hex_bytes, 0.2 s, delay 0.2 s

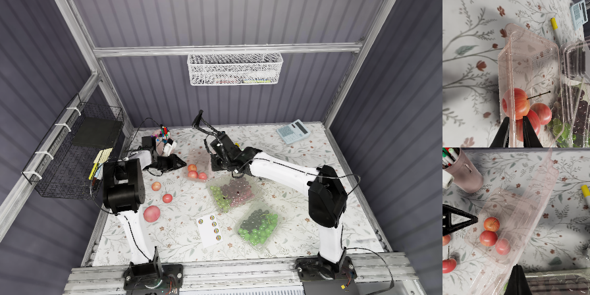R -23 703 513, -35 74 58, 93 21 29, 0. L -190 804 564, 69 64 34, 72 -67 -19, 15. Camera 870, -1 77 64, 100 1 0

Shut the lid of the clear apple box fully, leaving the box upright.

8097598907FF7FD7FCFF88067FA7FE80780A802FAC
